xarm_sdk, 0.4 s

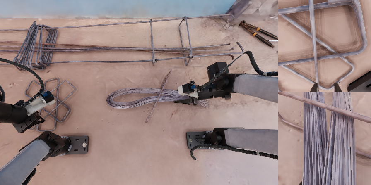R 189 -178 38, 0 82 -58, 100 0 0, 42. L 108 394 55, -5 -3 -100, -71 -71 6, 21. Camera 59 8 567, 28 -3 -96, -3 -100 3
right.set_servo_cartesian([188.6, -178.0, 38.0, -179.9, -54.7, 90.0])
right.set_gripper_position(382)
left.set_servo_cartesian([108.3, 394.2, 54.7, 176.6, 1.1, -45.0])
left.set_gripper_position(194)

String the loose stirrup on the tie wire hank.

right.set_servo_cartesian([188.5, -178.0, 37.9, -179.9, -54.6, 90.0])
right.set_gripper_position(0)
left.set_servo_cartesian([118.4, 402.9, 26.2, 179.0, 0.4, -45.4])
left.set_gripper_position(185)
